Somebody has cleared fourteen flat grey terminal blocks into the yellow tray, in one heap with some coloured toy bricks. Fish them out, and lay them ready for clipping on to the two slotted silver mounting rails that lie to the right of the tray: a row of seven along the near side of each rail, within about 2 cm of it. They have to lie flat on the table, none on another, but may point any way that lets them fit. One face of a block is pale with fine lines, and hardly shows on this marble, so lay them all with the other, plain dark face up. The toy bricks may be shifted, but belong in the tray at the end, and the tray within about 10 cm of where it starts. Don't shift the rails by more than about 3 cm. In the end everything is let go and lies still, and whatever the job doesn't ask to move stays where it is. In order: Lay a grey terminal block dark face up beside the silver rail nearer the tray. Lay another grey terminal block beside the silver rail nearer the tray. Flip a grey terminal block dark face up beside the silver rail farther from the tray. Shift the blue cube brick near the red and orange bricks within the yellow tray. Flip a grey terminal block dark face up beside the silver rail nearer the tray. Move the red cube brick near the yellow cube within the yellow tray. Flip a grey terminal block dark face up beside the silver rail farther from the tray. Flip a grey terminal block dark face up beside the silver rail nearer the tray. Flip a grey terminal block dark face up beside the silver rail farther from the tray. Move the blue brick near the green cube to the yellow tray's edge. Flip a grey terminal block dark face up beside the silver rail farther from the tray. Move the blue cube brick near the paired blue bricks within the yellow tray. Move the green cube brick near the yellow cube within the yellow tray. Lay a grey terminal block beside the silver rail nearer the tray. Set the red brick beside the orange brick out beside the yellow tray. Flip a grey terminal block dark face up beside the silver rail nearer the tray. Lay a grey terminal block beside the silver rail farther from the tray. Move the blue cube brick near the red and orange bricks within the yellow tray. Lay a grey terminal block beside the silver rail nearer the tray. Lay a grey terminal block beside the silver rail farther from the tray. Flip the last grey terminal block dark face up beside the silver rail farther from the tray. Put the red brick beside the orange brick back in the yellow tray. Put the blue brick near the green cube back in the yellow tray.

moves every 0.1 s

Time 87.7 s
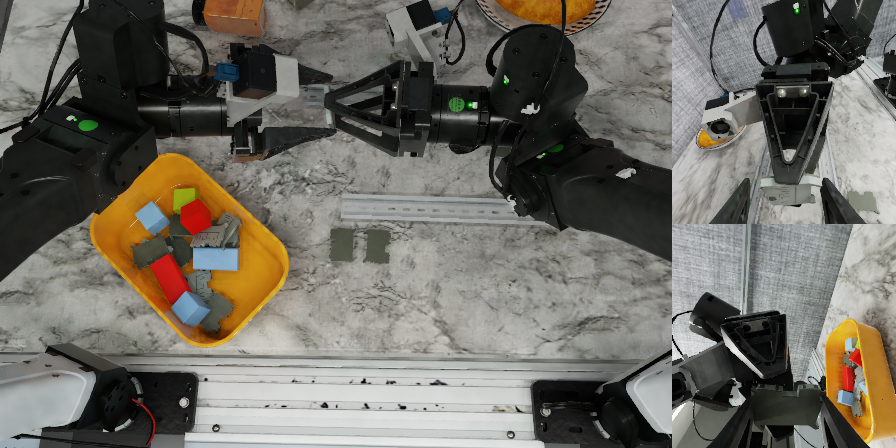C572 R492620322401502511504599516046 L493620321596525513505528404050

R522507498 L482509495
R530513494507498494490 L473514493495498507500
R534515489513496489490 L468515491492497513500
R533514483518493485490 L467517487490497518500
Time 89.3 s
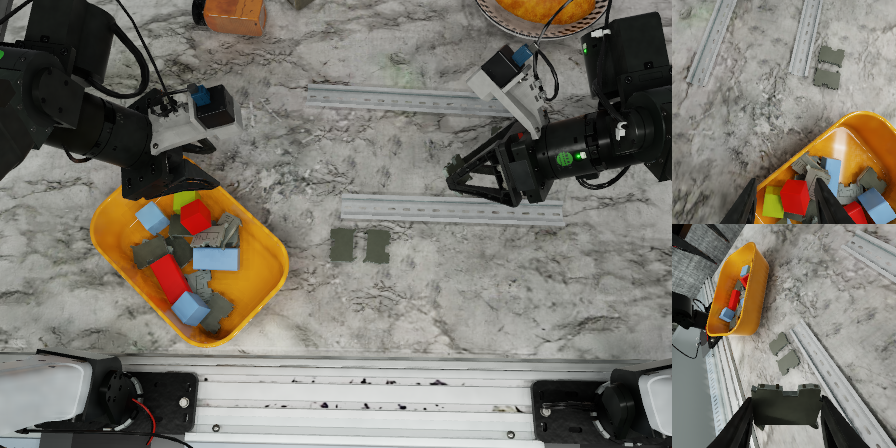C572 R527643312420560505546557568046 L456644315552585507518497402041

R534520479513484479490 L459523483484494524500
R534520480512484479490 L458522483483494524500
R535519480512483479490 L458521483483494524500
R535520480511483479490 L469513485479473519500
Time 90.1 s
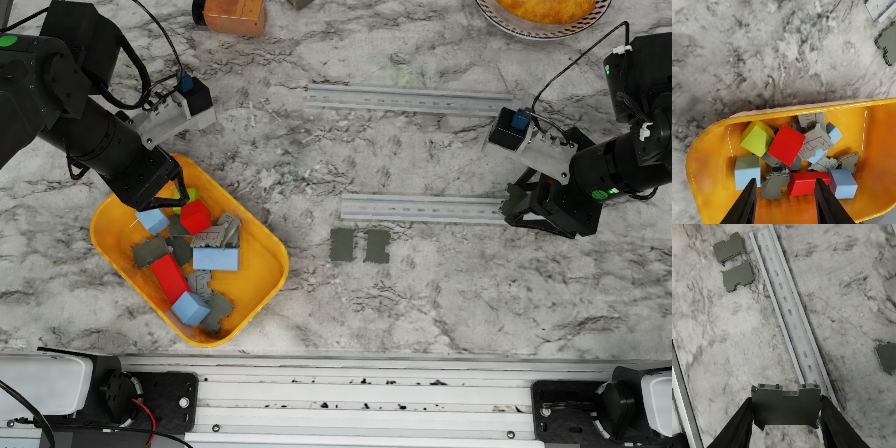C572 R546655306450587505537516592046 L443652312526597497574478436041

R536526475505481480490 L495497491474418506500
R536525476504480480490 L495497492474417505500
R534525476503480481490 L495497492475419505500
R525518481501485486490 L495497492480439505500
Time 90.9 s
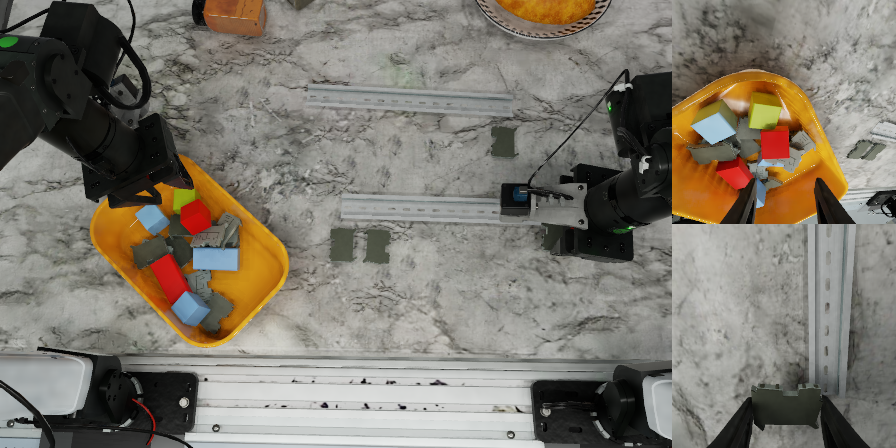C572 R560666300477597504510498599046 L443653312526597496592477533041

R511511486499493495490 L495510491495496502500
R507511487498495497490 L495507492495498502500
R504511487497497498490 L495505492495498502500
R503512487496498499490 L495503492495499502500
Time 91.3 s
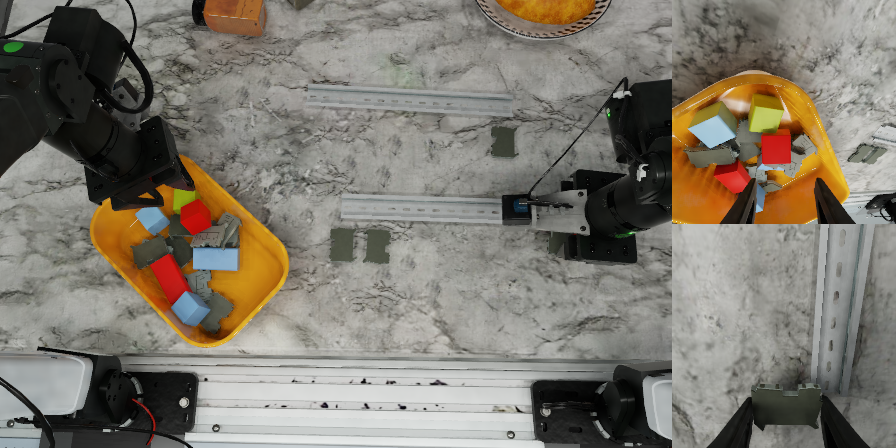C572 R562668300481598505506496600046 L443654312526597496591477534041

R502513486495499500490 L495503491495499502500
R502514486495499500490 L495503491495499502500
R501512485495500501490 L496503491495499502500
R501509485494500501490 L496502492495499502500
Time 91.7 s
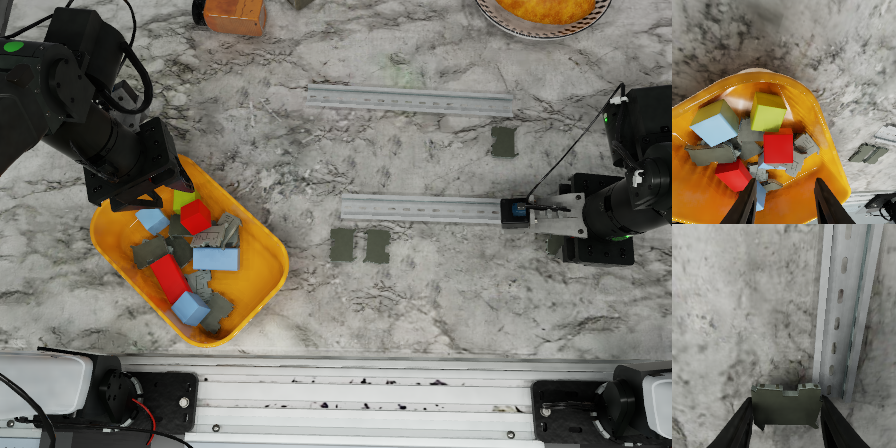C572 R562670300481598506505495600046 L443655311525597495591478535041

R501507486494500501490 L497502493497499501500
R501506486494500501490 L498501495
R501506485494500501490 L499500498
R501506485494500501490
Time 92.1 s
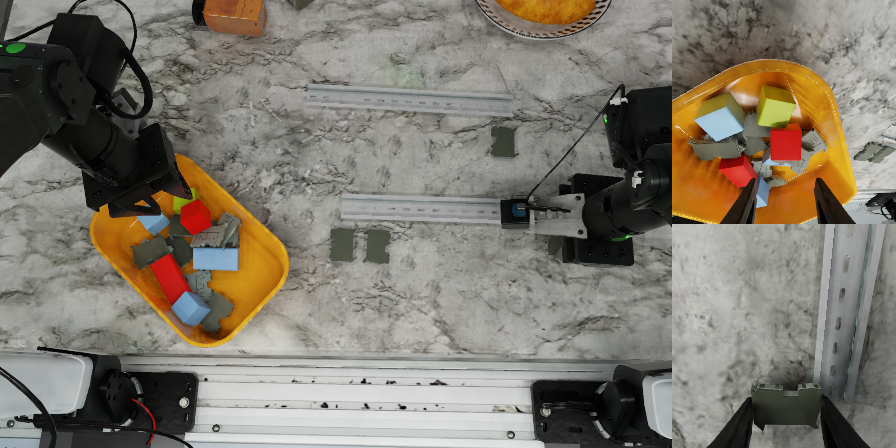C572 R562671300481598506505495600046 L442655310525597492591480537041

R500505486494500501490 L501498501
R500503488495500501490 L501498501
R499501492497500501490 L501498501
R499501495 L501498501
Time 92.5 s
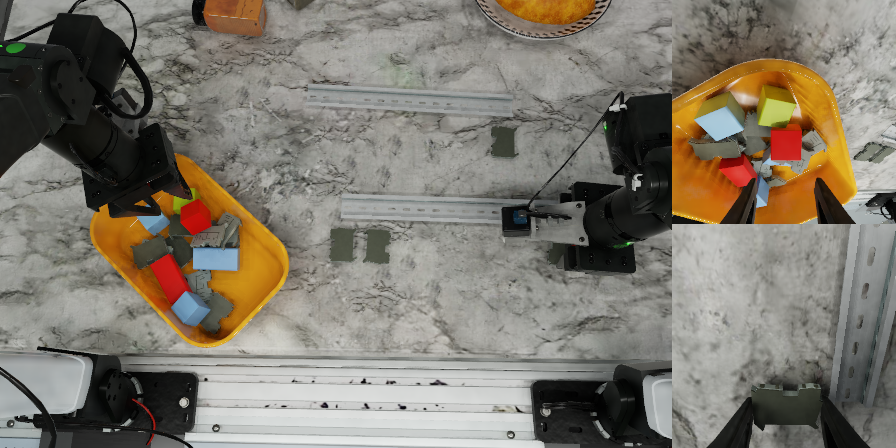C572 R562672297481598502506499600046 L442655309525597492591480537041

R498500497 L501498501
L500498501
hold
hold
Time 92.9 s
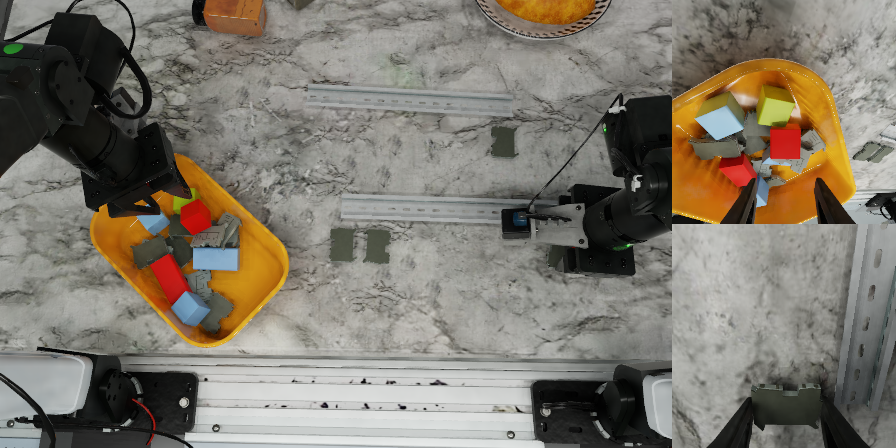C572 R562672297480598501505500600046 L442655310525597493591480537041

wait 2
R500502501 L502510501
R500503502 L504518502
R500504502 L505522502501501500500
R499505504 L506521504
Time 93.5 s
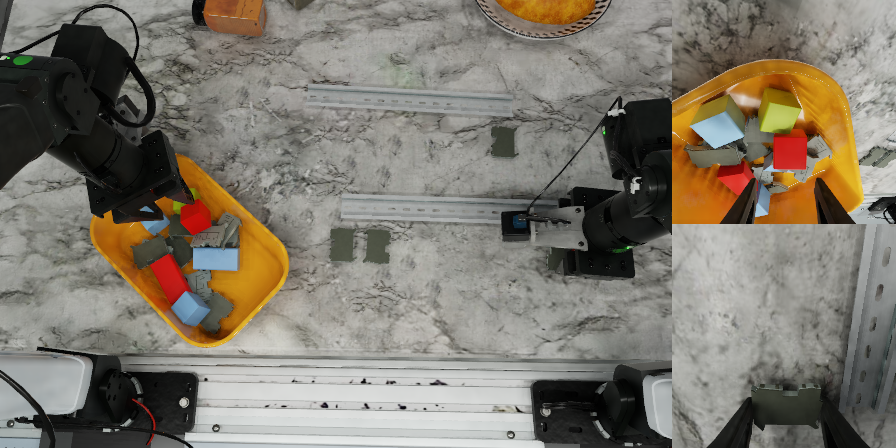C572 R562673296480598501505501600046 L442659309525597493591479537041

R499505505 L506520505
R499505504 L506518505
R500505505 L505517504
R500505504 L505513503
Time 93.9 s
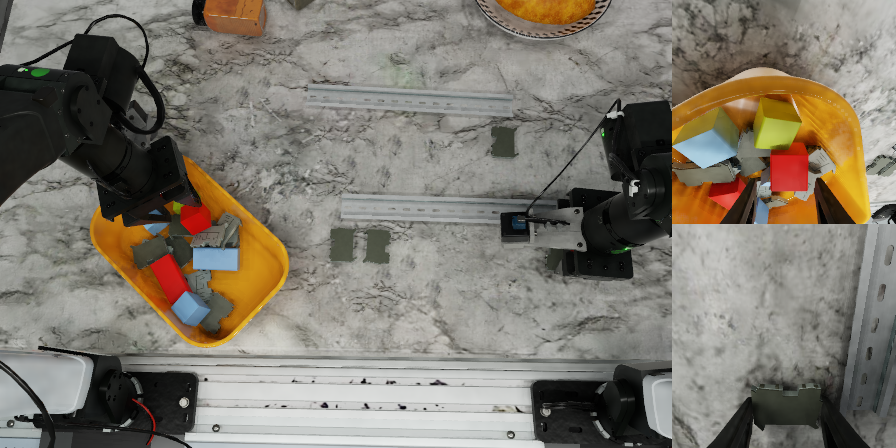C572 R562674296480598501505500600046 L443663310525597494591479537041

R500504504 L505513502
R499503504 L504513501
R499502504 L504515500
R499502503 L504513500
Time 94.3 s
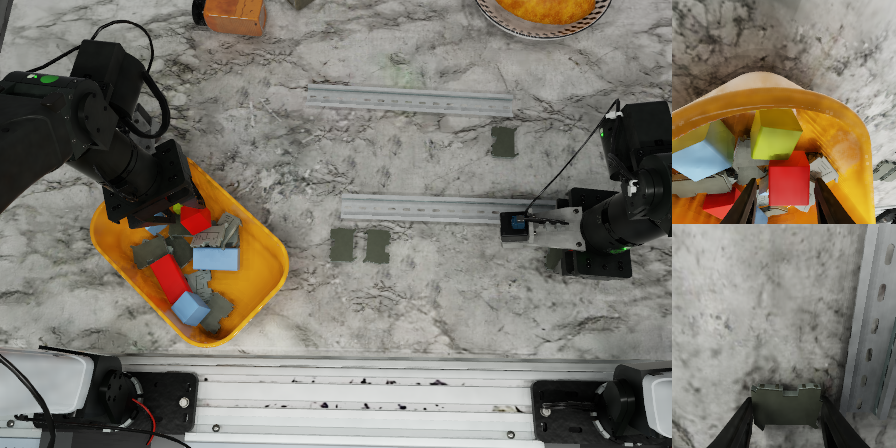C572 R562674297480598501505500600046 L444665310525597495591479537041

R500501503 L504510501
R500501502 L503508501
L503507501
L502506500
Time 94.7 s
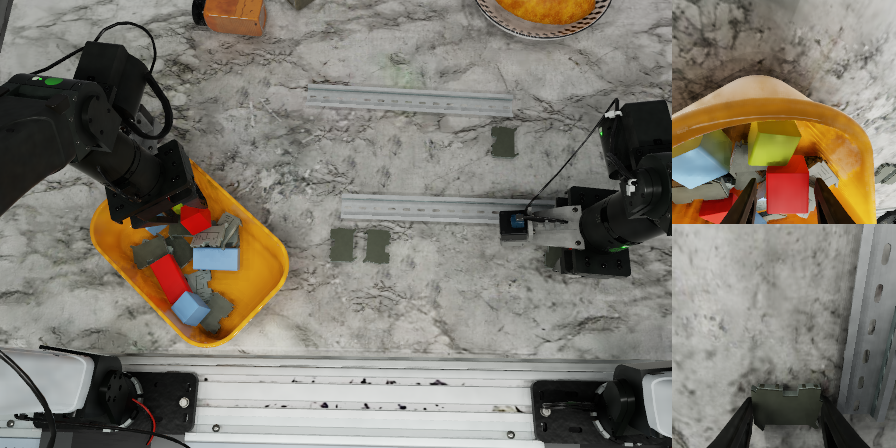C572 R562675297480598502505499600046 L444666310525597495591478536041

L502506499
L502505499
L501503499
hold
